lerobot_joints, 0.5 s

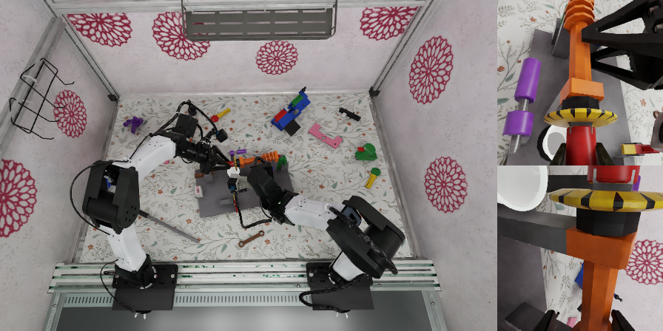R joints 47 96 40 23 31 -72, 347 -59 112, 87 17 -46, 44 11 89, 38. L joints -17 114 78 -37 54 42, 349 49 114, -8 -82 -56, -91 -16 37, 21. Camera -42 -35 905, 44 1 -90, -1 -100 -2
{"right_j1.pos": 46.8, "right_j2.pos": 95.9, "right_j3.pos": 40.0, "right_j4.pos": 22.9, "right_j5.pos": 31.1, "right_j6.pos": -72.4, "right_grip.pos": 41, "left_j1.pos": -17.4, "left_j2.pos": 114.2, "left_j3.pos": 77.8, "left_j4.pos": -36.9, "left_j5.pos": 54.2, "left_j6.pos": 42.4, "left_grip.pos": 23}

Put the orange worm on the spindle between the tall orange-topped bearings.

{"right_j1.pos": 47.3, "right_j2.pos": 80.2, "right_j3.pos": 42.7, "right_j4.pos": -5.5, "right_j5.pos": 30.1, "right_j6.pos": -60.6, "right_grip.pos": 41, "left_j1.pos": -17.4, "left_j2.pos": 114.2, "left_j3.pos": 77.8, "left_j4.pos": -37.0, "left_j5.pos": 54.1, "left_j6.pos": 42.4, "left_grip.pos": 0}
